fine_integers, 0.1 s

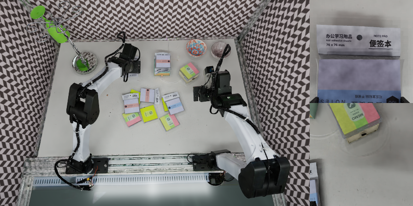R 331 -265 141, 57 7 -82, 11 -99 0, 93. L 523 103 50, 52 -2 -86, -4 -100 0, 76. Camera 3 -25 891, 34 0 -94, -2 -100 0
33071,-26520,14146,-29577,-1649,-9269,9346,52317,10288,4992,30175,-614,8388,7574

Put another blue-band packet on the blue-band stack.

33057,-26500,14133,-29577,-1649,-9268,9422,52317,10288,4992,30191,-624,8370,9460
